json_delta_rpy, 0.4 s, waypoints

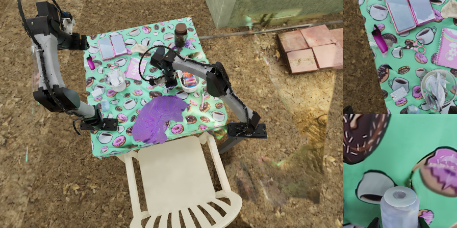R 248 25 24, 0 -1 -100, 96 26 0, 38. L 276 446 301, 45 -1 -89, 2 -100 2, 93. Camera -308 -5 997, 36 1 -93, 4 -100 0

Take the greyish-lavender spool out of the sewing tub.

{"right": {"position": {"x": -3.8, "y": -30.3, "z": 88.4}, "rotation": {"roll": 2.5, "pitch": 0.0, "yaw": 0.0}, "grip": 0.41}, "left": {"position": {"x": -0.1, "y": 0.0, "z": 0.0}}}
